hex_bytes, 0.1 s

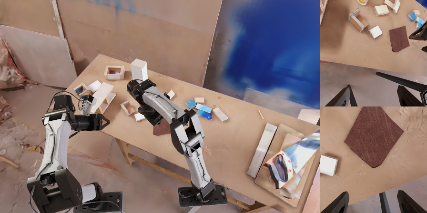R -42 819 487, 16 98 9, 67 -4 -74, 71. L -272 753 431, 47 77 43, 88 -42 -21, 70. Camera 959, -1 83 56, 100 1 0

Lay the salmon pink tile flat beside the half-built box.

8018007F38048068043848008008008008008003DB
